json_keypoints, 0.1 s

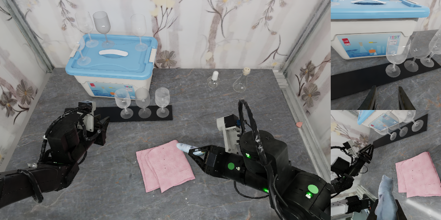R 207 -73 218, 50 70 -51, 15 -65 -75, 21. L 378 228 115, 91 -27 -33, -27 -96 4, 32. Camera -6 -2 712, 58 2 -81, 2 -100 -1
{"right": {"points": [147.9, -157.7, 279.0, 204.4, -60.1, 233.1, 210.6, -86.5, 202.7]}, "left": {"points": [269.6, 260.2, 154.7, 371.1, 202.9, 116.2, 385.4, 253.2, 114.3]}}

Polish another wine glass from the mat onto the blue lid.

{"right": {"points": [147.7, -157.5, 278.9, 205.7, -66.6, 225.3, 208.8, -79.6, 210.4]}, "left": {"points": [282.5, 250.3, 123.4, 383.9, 187.4, 94.3, 400.9, 237.0, 93.7]}}
